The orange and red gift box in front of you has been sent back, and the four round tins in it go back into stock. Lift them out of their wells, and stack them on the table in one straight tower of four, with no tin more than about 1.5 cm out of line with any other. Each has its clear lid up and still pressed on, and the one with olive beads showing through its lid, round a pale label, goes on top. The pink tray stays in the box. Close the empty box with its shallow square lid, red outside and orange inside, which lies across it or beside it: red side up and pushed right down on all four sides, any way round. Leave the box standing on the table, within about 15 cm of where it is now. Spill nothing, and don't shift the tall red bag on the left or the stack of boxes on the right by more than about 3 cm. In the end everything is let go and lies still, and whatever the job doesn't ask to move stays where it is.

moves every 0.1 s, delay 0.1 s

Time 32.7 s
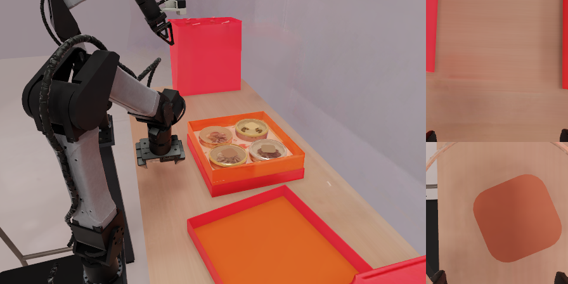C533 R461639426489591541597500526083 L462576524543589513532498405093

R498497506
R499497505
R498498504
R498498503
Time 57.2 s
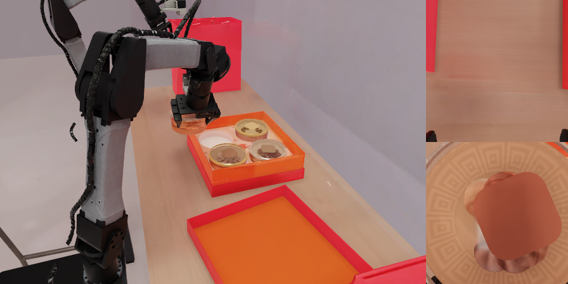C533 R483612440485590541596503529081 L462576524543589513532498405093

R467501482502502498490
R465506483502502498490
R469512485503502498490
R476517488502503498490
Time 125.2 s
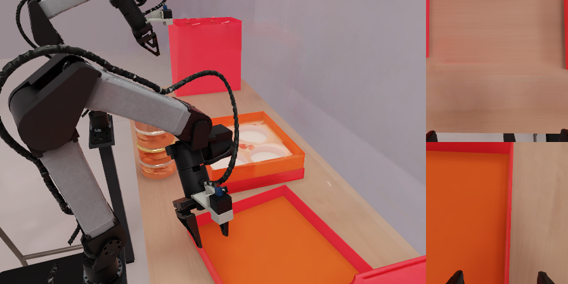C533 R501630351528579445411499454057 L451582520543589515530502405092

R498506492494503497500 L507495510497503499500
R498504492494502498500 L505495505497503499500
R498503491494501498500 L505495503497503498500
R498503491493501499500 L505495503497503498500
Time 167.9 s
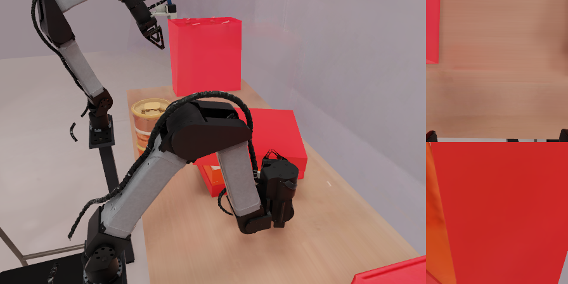C533 R538624413505498600500400498037 L453580526543589513530499405092

R502510500500499501490
R501512500
R501513500
R501514500
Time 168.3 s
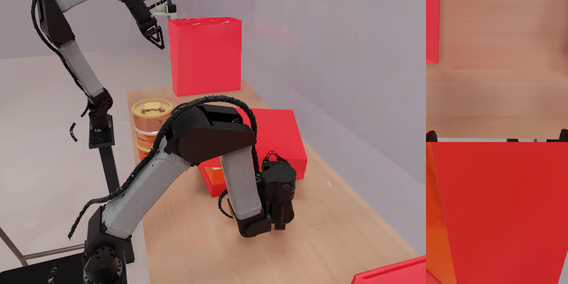C533 R538625413505496600499400496037 L453580526543589513530499405092

R500515500498499502490
R500514500498499503490
R500514500497499503490
R500514500497499502490
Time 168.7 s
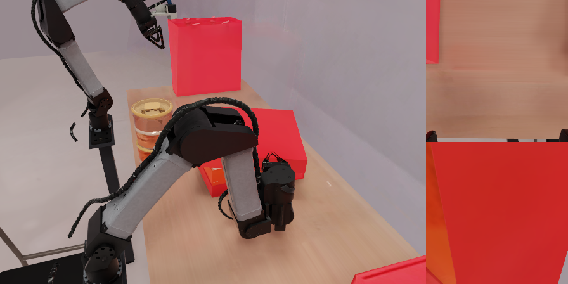C533 R538625413505496600499400496037 L453580526543589513530499405092

R500514500498499502490
R500514500498499503490
R500514500497499503490
R500514500497499503490
R500514500497499503490
R500514500497499503490
R500514500497499503490
R500514500497499503490
R500514500497499503490
R500514500497499503490
R500514500497499503490
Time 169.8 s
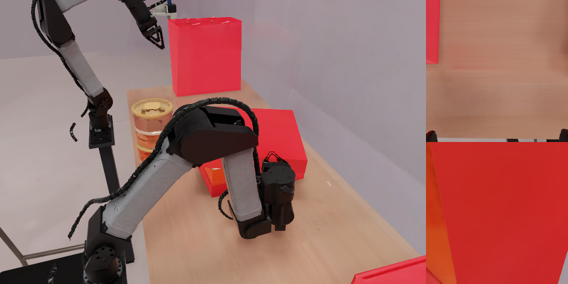C533 R538625413505496600499400496037 L453580526543589513530499405092

R500514500498499503490
R499513500498499503490
R499514499498499503490
R499514499498500503490
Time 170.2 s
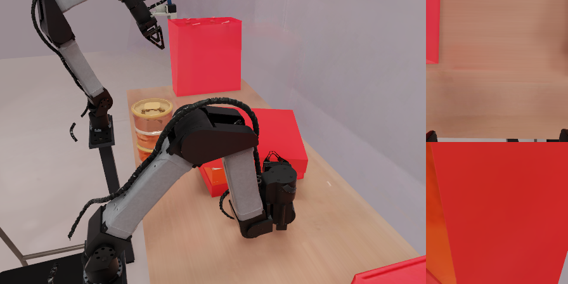C533 R538625413504496600499400496037 L453580526543589513530499405092

R499514499498500503490
R498509499498500503540 L507503495499502500500
R499505499498500503540 L513505490498503501500
R499504499498500503540 L524509483497506501500
R500501499499501503519 L533512478496507501500
R500499499499501503515 L535513478496507500500
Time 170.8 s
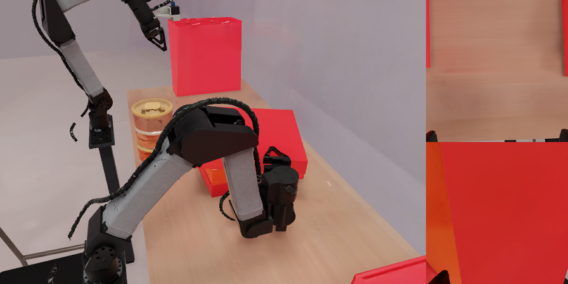C533 R538627414503498600500400498087 L459582521543590507523496403092

R500498499500501502506 L536514478496506500500
R500497499 L536514478496506500500
R501496499 L538514476496506500500
R501496499 L530511482497504500500
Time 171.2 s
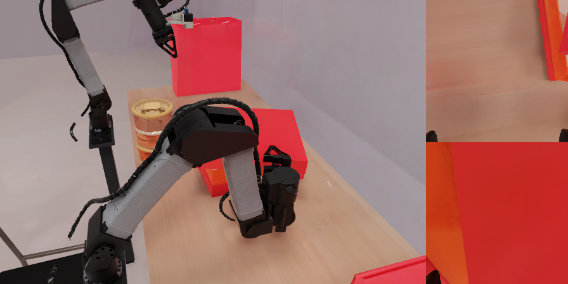C533 R538627414503499600500400499092 L471587512542591498513492401092

R501496497 L531509482496505499500
R500496494500503502500 L533508480496505499500
R500496492499503502500 L538508475495508499500
R500495493499503502500 L533505478496506498500
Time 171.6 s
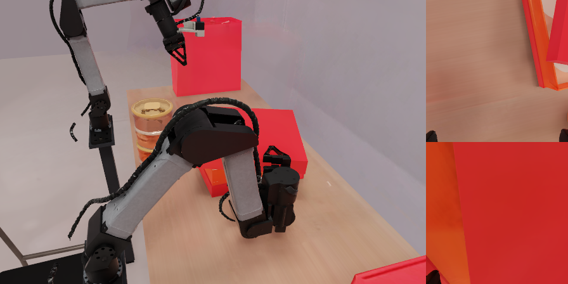C533 R537629413503500600502400500092 L480592506539592492506489401092

R502490488499504500500 L533504478496506497500
R501487482499504500500 L534503476495507497500
R500486478499505500500 L539505472494509497500
R500487482499504500500 L532505476495507498500
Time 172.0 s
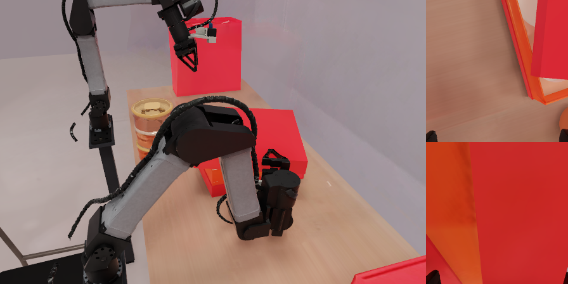C533 R537628409505501600502400501092 L489594501539591487499486401092

R499485482499504501500 L531506475495507498500
R498483481500504502500 L533504474495507498500
R497480477501504503500 L539505470494509498500
R498482481501503503500 L532506475494507498500
